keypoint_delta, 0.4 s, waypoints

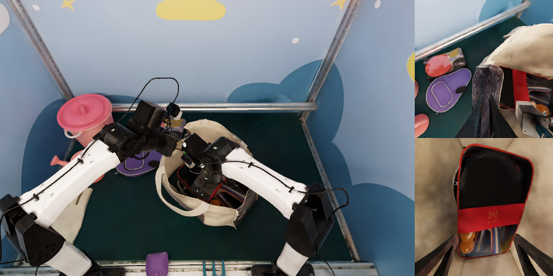R 23 699 380, 0 97 25, 61 -20 77, 96. L -106 596 478, 37 72 58, 85 0 -53, 13. Camera 879, 1 77 63, 100 -1 0

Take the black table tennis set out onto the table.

R482521494509506510528491501 L501502497498503495510502491
